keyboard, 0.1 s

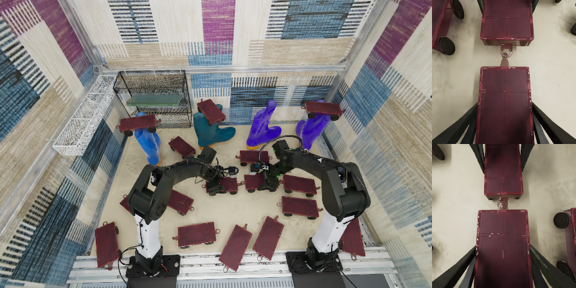R 187 820 439, -58 81 -2, -3 1 100, 75. L 24 836 434, 59 81 2, 5 -1 -100, 75. Camera 879, -1 78 63, 100 2 0

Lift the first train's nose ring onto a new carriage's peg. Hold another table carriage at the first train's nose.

R> f1 x11 L> x11
